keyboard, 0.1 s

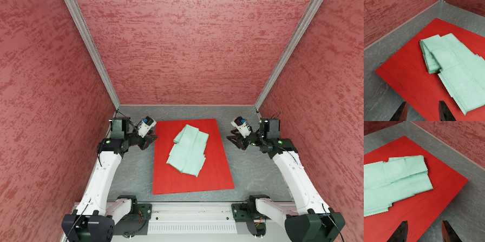R 254 626 415, -61 57 55, 65 -4 76, 40. L -136 623 411, 61 57 55, 66 2 -75, 40. Camera 887, 1 78 63, 100 -1 0

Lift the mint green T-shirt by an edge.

R> a3 r2 s2 q1 x1 L> d4 r2 s3 e1 x1
